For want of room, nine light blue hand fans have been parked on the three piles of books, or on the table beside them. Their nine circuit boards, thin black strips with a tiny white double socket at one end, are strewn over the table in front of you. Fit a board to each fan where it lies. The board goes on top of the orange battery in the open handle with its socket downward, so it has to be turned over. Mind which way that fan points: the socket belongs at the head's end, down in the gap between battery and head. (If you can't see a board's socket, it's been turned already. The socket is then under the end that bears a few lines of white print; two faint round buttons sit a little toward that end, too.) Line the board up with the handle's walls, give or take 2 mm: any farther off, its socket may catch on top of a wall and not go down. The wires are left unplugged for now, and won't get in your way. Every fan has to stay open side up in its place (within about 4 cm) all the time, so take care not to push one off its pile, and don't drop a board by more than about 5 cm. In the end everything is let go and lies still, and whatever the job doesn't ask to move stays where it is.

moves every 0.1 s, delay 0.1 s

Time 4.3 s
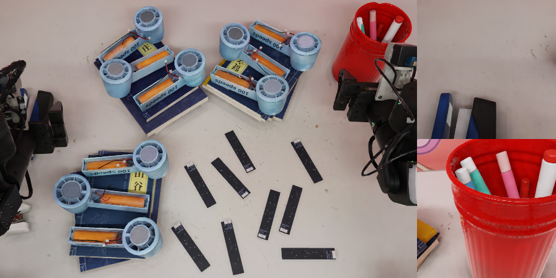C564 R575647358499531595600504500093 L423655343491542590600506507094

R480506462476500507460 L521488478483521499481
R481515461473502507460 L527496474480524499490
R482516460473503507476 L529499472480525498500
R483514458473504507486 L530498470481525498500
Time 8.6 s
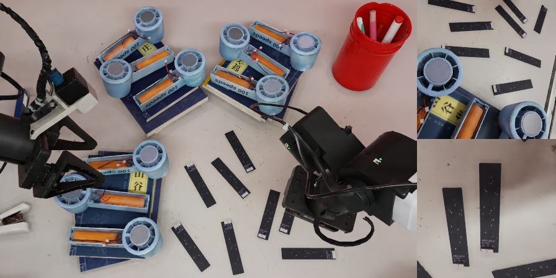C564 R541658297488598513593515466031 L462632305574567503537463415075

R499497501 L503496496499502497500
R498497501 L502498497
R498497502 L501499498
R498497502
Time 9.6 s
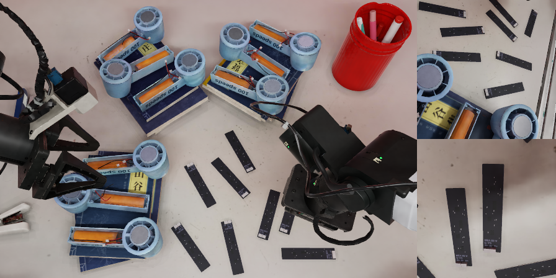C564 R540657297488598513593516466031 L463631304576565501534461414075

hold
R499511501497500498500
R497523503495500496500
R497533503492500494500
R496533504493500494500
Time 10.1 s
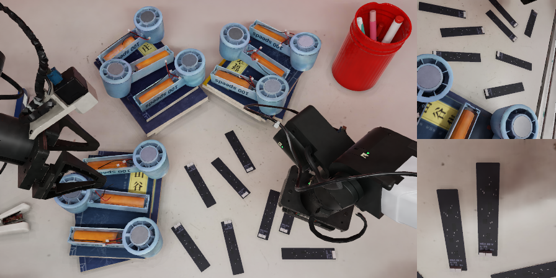C564 R540661297492599508593511465031 L464631304576564501534461414075

R497525503496500496500
R498521502497500497500
R499518501498500498500
R501519499497500497500
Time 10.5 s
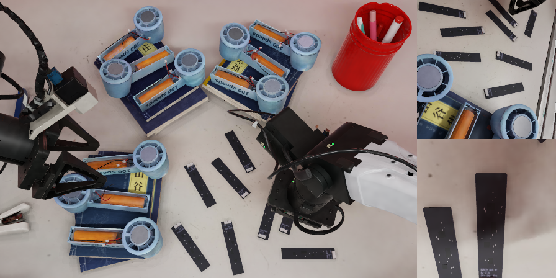C564 R539669298496600503594505465031 L464631304576564501534461414075

R501518498497500497500
R502516497497500497500
R503512497498500498500
R503511497
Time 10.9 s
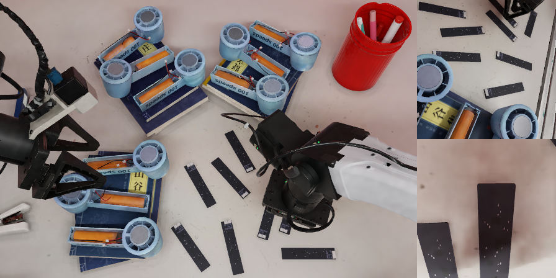C564 R538673299498600500594501465031 L464631304576564501534461414075

R504512497
R504515496
R505515495
R504511496
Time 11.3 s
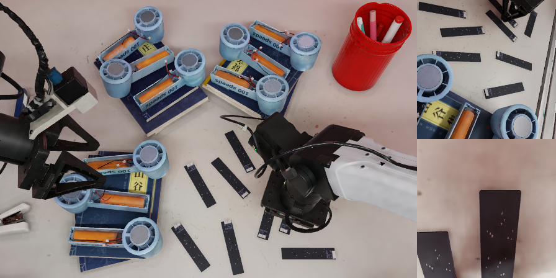C564 R538675299498600500594501465031 L464631304576564501534461414075

R504508496
R504506496
R504506496
R504506496
R504506496
R504506496
R504506496
R502498498501500501500
R501491500504500503500
R503494498501501501500
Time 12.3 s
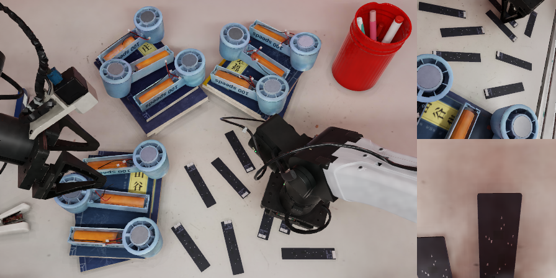C564 R538676299498600500594502465031 L464631304576564501534461414075

R505496497499501499500
R507501495497501497500
R506501495497501497500
R505504496497501497500
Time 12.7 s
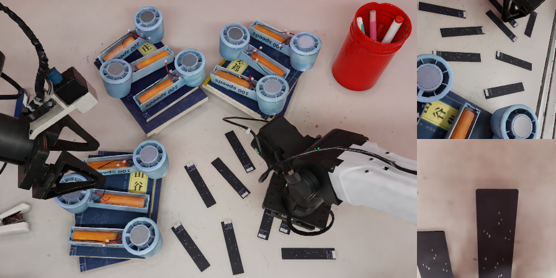C564 R538675299497600501594503465031 L464631304576564501534461414075

R505506497498501498500
R505508498
R504508498
R503506498
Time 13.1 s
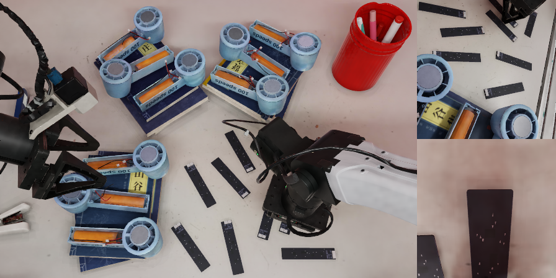C564 R539676298498600500594501465031 L464631304576564501534461414075

R503506498
R504506497
R504506497
R504506497
R504506497
R505506497
R505506497
R504506497498501498469
R504506497498501498469
R503506498499500499482
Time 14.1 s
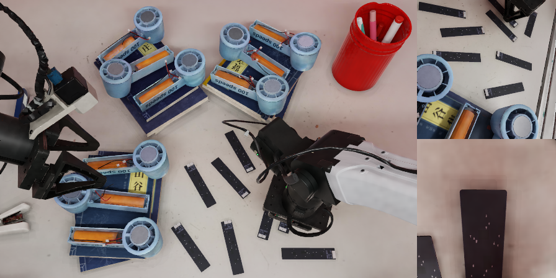C564 R539676298499600500594501465018 L464631304576564501534461414075

R503506498498500499482
R503506498498500499482
R500494502503500503490 L501494502505504497500
R496482505507500506490 L503489504510509493500
R493473506505498513490 L508487505514514490500
R491467506503495519490 L513487505516516488500
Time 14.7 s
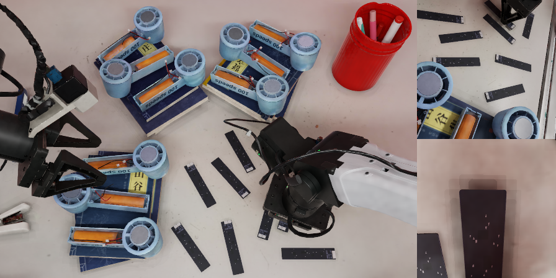C564 R538674299495600503594505465018 L464629305578562500528465411075

R490468504499492521490 L515489505518517487500
R488469502497489522490 L516490506519517486500
R484468501497487524490 L517491508521516485500
R481466502499487526490 L519492509522515484500
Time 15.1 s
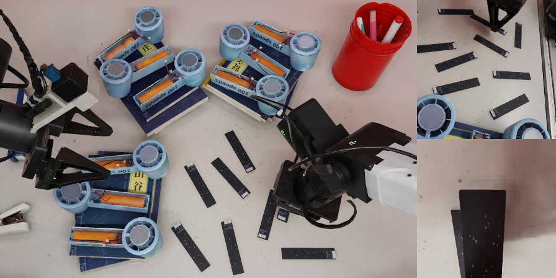C564 R536667301477597503592523468018 L468627307584553497511476404075

R479464502500487527490 L520492509523514484500
R478463502500486527490 L519494508523514484500
R477462503501487528490 L519497508522513484500
R477462504502487528490 L519499507522513484500
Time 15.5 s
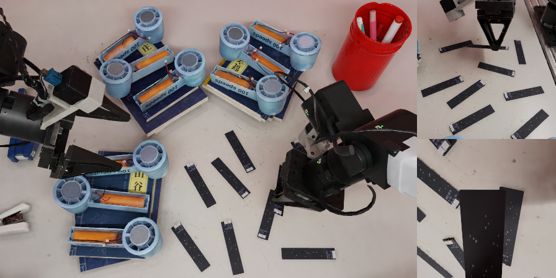C564 R532659302455589497587543475018 L473625311590542495495497400075

R476463502502488529490 L519501506522512484500
R476462502502488529490 L519501505522511483500
R476462503503489529490 L518501504522510483500
R476461505504489530490 L518500505522509483500
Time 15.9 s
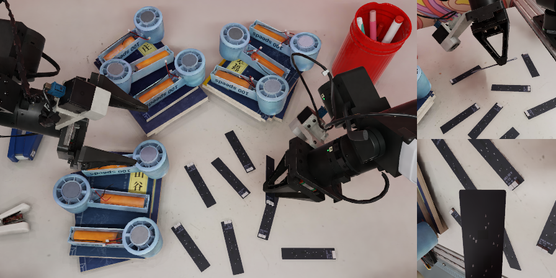C564 R527651303435576492575563481018 L479625313595530491485519403075

R476461506504490530490 L519500505522508483500
R476460507505491531490 L519500505523508482500
R475459507506491532490 L519499505523507482500
R475459506507492532490 L519496506523506482500
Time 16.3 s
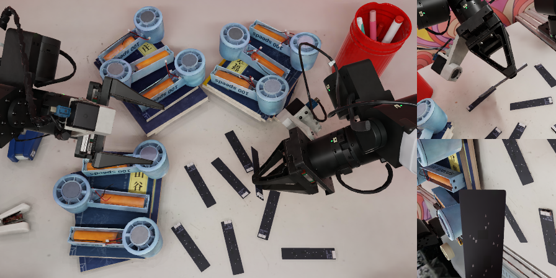C564 R521644304419558487559579486018 L485626314598518488482541411075

R475460506507492532490 L519494505524505482500
R476461504506493532490 L519492504525504482500
R476463502505493532490 L514490502543504482500
R476463502505494531490 L509490500561503482500
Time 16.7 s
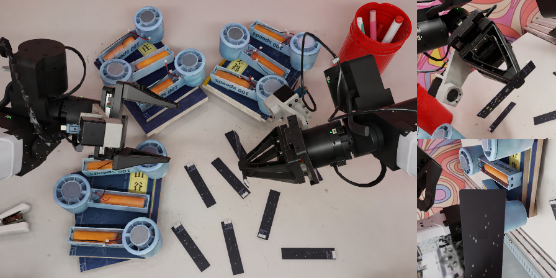C564 R514636306407535485536593491018 L490627316599506485485559421075

R474460501506493532490 L505489498577502482500
R475457501509494531490 L501490498580500483500
R480459502510495526490 L500494498562499488500
R483466499509495520490 L506499497538498493500
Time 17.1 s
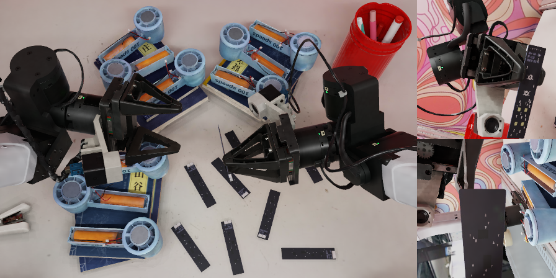C564 R508633306402514484516598490018 L492624316599501483495596473075

R485471495509496516490 L511502497520498496500
R488473494509496512490 L513502497510498498500
R492476496509498508490 L512503500505496499500
R495482498508499506490 L510504504503495500500
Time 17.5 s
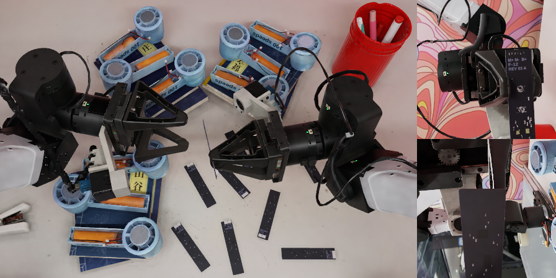C564 R503628306402503481504600492018 L495623314598500480499600497075

R496488500506500504490 L509504505501495500500
R496490501506500503490 L509504506500495500500
R496492501505501502490 L510504506500495500500
R496493501505501502490 L509502506500494500500
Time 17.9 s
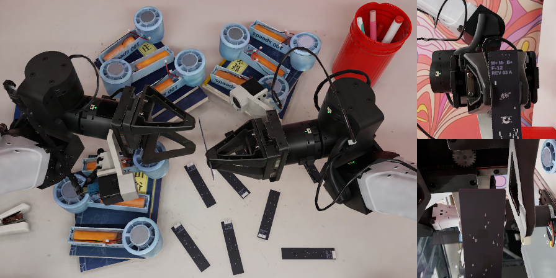C564 R502626305402501479502600494018 L498624313598501480499600498075

R497493502505501502490 L506500507501494500500
R498493503505501502490 L504500508501494499500
R499493503505501502490 L502500508501495499500
R499493503505501502490 L502500507500495500500
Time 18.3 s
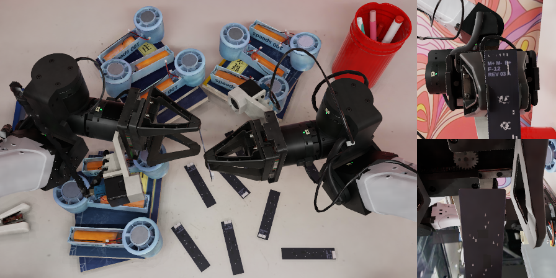C564 R502626304402501479502600494018 L499624313598501481499600499075

R498493503505501502490 L502500506500496500500
R498493503505501502490 L501500506499496500500
R499493503505501502490 L502499506500496500500
R499493503505501502490 L502499506500495500500
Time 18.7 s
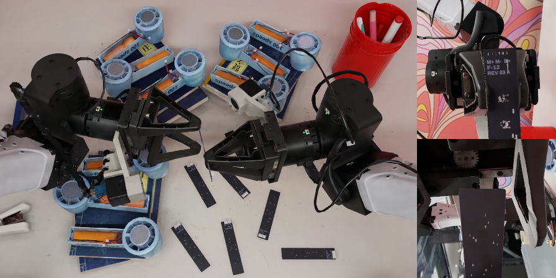C564 R502626304402501479502600494019 L499625313598501481499600499075

R499493503505501502490 L502500506500495500500
R499493503505501502490 L501500506500496500500
R499493503505501502490 L501500506500496500500
R499493503505501502490 L501500506500496500500
R499493503505501502490 L501500506500496500500
R499494502504500502490 L501500506500495500500
R499495501503500502490 L501500506500495500500
R500497500 L501500506500495500500
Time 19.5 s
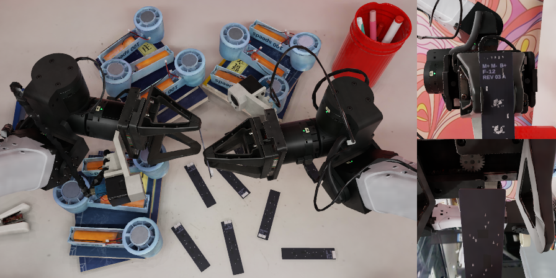C564 R501625305402500480501600497019 L499624313598501481499600499075

R500498500 L501500506500496500500
L501500505500496500500
L501500505500496500500
L501500504500497500500
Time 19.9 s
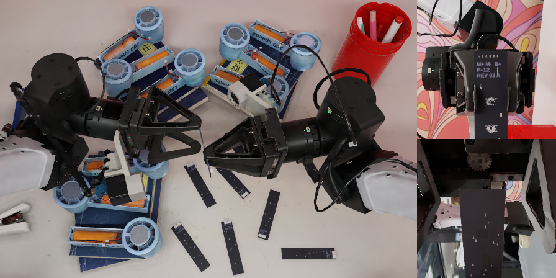C564 R501625305402500480500600499019 L499624314598501482499600499075

L501500504500497500500
L501500504
L501500504500497500500
L501500504500497500500
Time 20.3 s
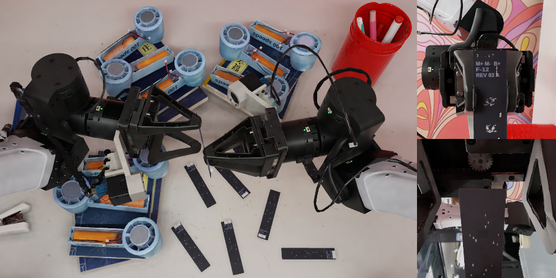C564 R501625305402499480500600499019 L499624314598501482499600499075

L501500504
L503501505
L504501507
L504501506
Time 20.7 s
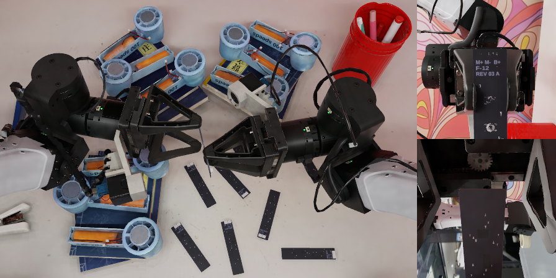C564 R501625305402499480500600498019 L499624314598501483499600499075

L503501505
L502502504
L502502503
L502501503
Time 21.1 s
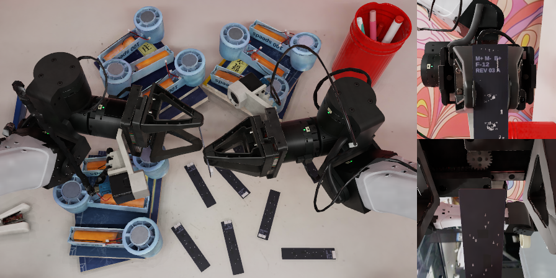C564 R501625305402499480500600498019 L500625315599501483499600499075

L501501503
L501501503
L501501503
L501501503
L501501503
L501501502
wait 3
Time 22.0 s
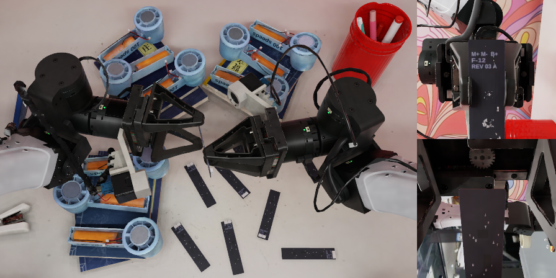C564 R501625305402499480500600498019 L500625315599501484499600498075

hold
L500499500500500500460
L500500500500500500460
L500500500499500500460
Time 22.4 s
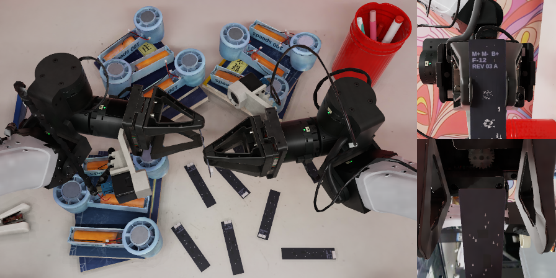C564 R501625305402499480500600498019 L500625315599501484499600499036

L500500500499500500465
L500500500499500500474
L500500500500500500483
L500500500500500500483
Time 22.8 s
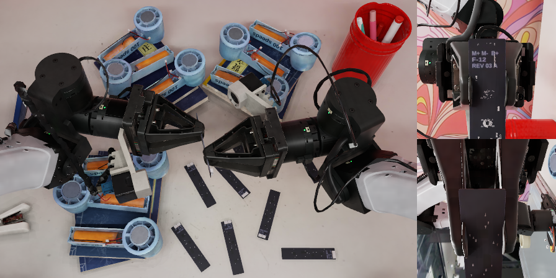C564 R501625305402499480500600499019 L500625315599501484499600499019

L500500500500500500483
R500500500499500499514
R500500500499500499513
R500500500499500500511
hold
R500498500
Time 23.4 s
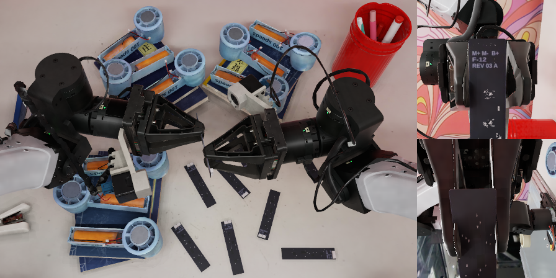C564 R501625305402500480501600497030 L500625315599501484499600499019

R500498500
R508498503 L493500502
R516498505502501500500 L486499504
R522500506505503495500 L487500504477499503490
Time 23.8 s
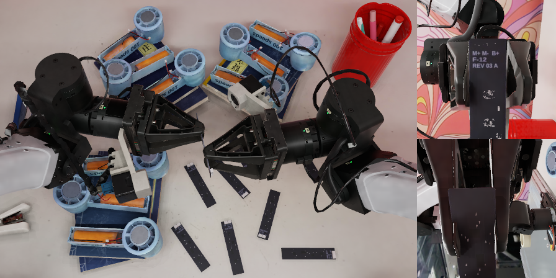C564 R502625305402500480501600497030 L500625316599501485499600499019

R526500506508504490500 L490500501454500507490
R526500503512503486513 L495500497435501510490
R525503502512503484513 L496502496425501512490
R527515500510503481507 L485503506438497514490
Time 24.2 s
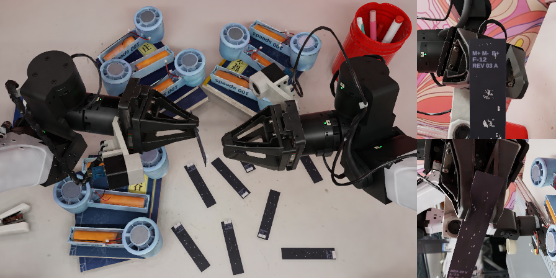C564 R508624309401509486508600506039 L498625317599500486494592461019

R529521498508504478500 L474504516454493516490
R522515494506502484500 L476500515472494513490
R521512493507501484500 L473500514480494513490
R522510495509501484500 L472509513480493515490
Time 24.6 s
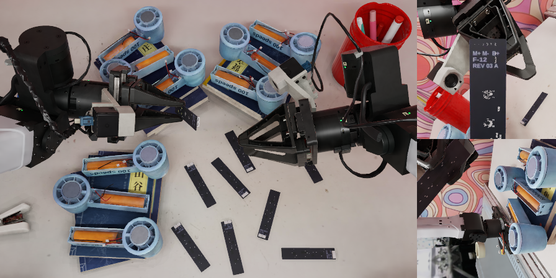C564 R515629311404527492526596512042 L492624324599508493490567427019

R518503499509501488500 L477510508484495512490
R519501501510502487500 L472512512484492513490
R521503501510502485500 L471517513482491514490
R517499502509502488500 L477514510485493512490
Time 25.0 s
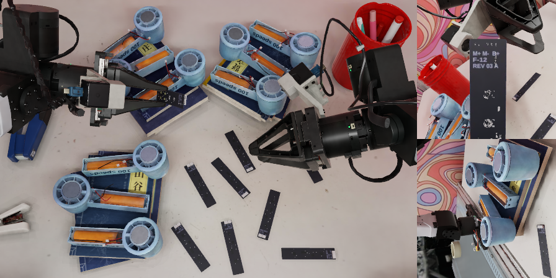C564 R520633310409541495540590517042 L486624330598519499488556418019

R519499504510502487500 L474512514485491512490
R521501504511501485500 L473512515484490513490
R518499504509501488500 L478509512487492510490
R519499504510501487500 L474509516486490511490
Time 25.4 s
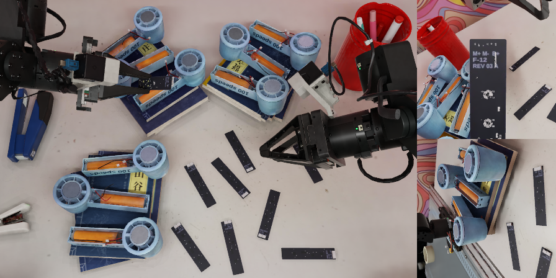C564 R525635312415553500552582523042 L478627337595531506491545411019

R521501504510501485500 L472510517484488511490
R517498503508501489500 L478507513487491509490
R519499505509501487500 L475508516487489509490
R521501505510501485500 L473508518485487510490
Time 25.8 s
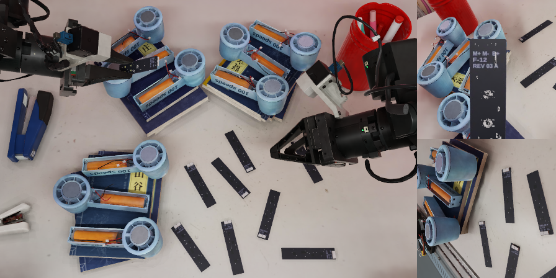C564 R530638313423564505562573528042 L471628344590542513497537407019

R518498504509501488500 L479506514487489508490
R519499505509501486500 L475507518487486508490
R520500505510501485500 L473508519485484509490
R516499505508501488500 L478506515487487507490
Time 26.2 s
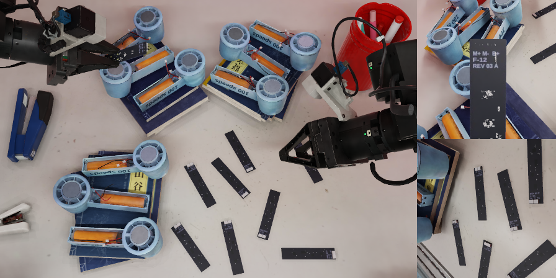C564 R535641314434574510573560532042 L464630352582553520506527404019

R517500505508500486500 L474507519487485507490
R520502505508500484500 L472509520486483508490
R516500504507500487500 L478507516489486506490
R518500505508500486500 L475508519489484507490
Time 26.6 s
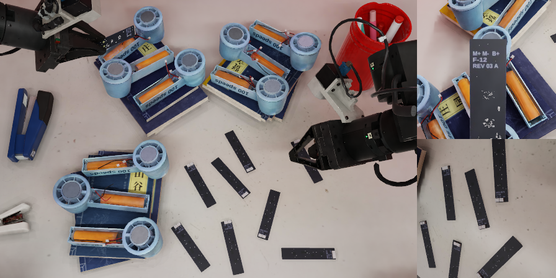C564 R540644315444581514580549534042 L458631358575561527517521404019

R519502505509500484500 L473509521488482507490
R515500503507500487500 L478506518490486505490
R516504503507500486500 L474508520490483506490
R518507503507500484500 L472510520489481507490
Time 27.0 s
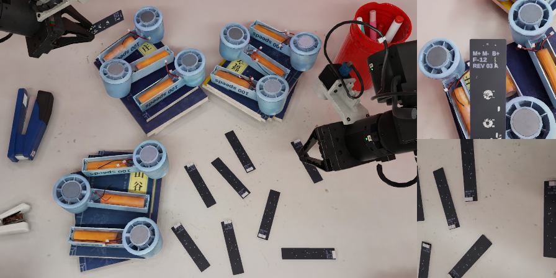C564 R544646316455587519586536537042 L451633366565568533529517406019

R515506502506499487500 L478508516491485505490
R514506503506499487500 L477509517491484505490
R514505505507500487500 L478510515491485504490
R513505504506500487500 L479509517492485504490
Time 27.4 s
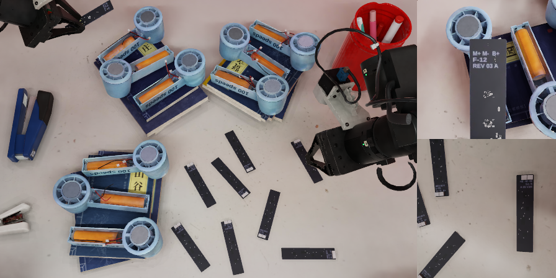C564 R548649317467592522590522538042 L445635373555575537542514410019

R510503504506500490500 L482508512494487503490
R509502504505500491500 L486509508494489503490
R507502503505500492500 L490509507495490502490
R506502503504500493500 L492509508496491502490
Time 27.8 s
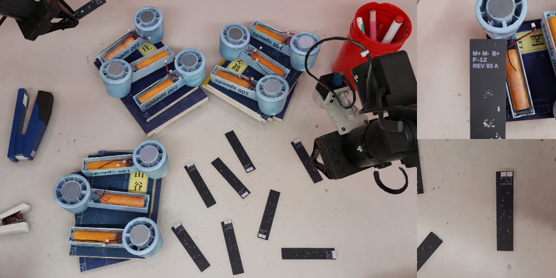C564 R551652317477594525591512539042 L441637377547579540552512415019

R505502503504500494500 L494509507497492501490
R505502503504500494500 L494507509498492501490
R504502502503500494500 L495505510499493501490
R504502502503500495500 L496505510499493501490
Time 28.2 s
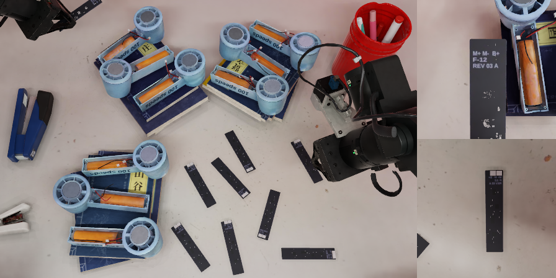C564 R552654318483595527591504540042 L438640379541582541559511420019

R503501502503500496500 L498504509499495501490
R503501502502501497500 L500502506500497500490
R502499501 L500500504
R501498501 L500499502
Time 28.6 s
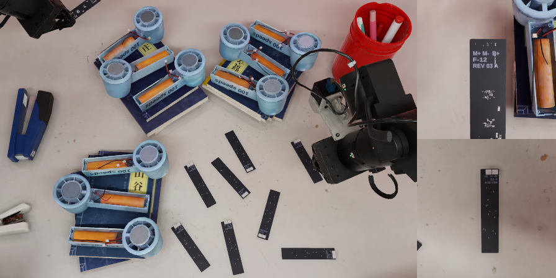C564 R553655318486595528591501541042 L438641381538583542562511422019

hold
hold
hold
hold
hold
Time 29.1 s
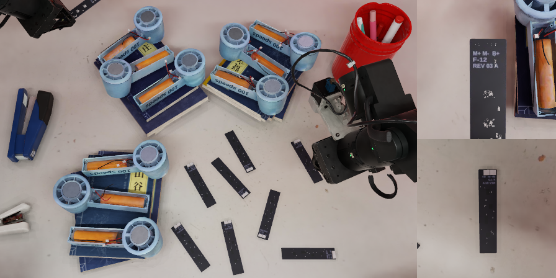C564 R553654318487595529591500541042 L438641381538583542562511423019

R499512505498500499500 L510507492495499498490
R497525509494500498500 L519515483490498497490
R497537511491500497500 L528523478486498497490
R497538510491500497500 L530530475484498498490
